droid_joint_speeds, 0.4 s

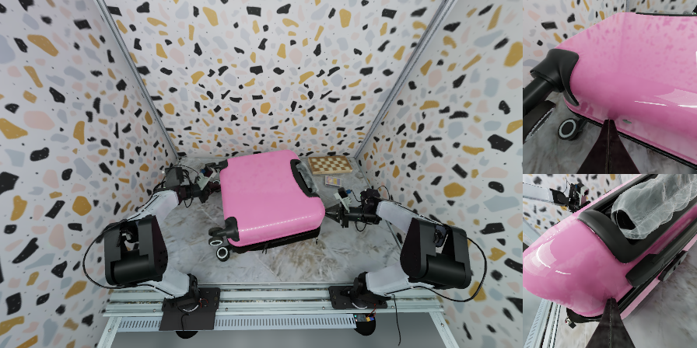R joints -15 91 49 -46 -71 -63, 284 -217 141, 25 91 -33, 84 -37 -40, 0. L joints 12 94 60 -18 54 48, 400 243 169, 50 -74 -45, -83 -56 -1, 0. Camera -58 63 802, 64 -2 -77, -1 -100 1

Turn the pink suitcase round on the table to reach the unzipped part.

[0.41, -0.88, -0.49, 0.45, 0.40, 0.72, 0.99, -0.05, 0.57, 0.74, -0.55, 0.12, -0.15, 1.00]
